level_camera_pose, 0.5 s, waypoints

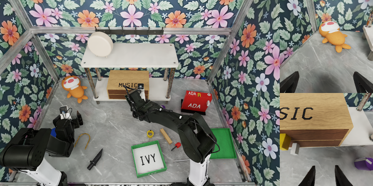R 10 739 559, 3 62 79, 100 0 -3, 34. L -399 784 497, -31 24 92, 95 7 31, 95. Camera 883, 1 76 65, 100 -1 0
R502685390503562579600500497034 L400696374469524592595507531095

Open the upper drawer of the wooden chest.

R482677396502564577600500498034
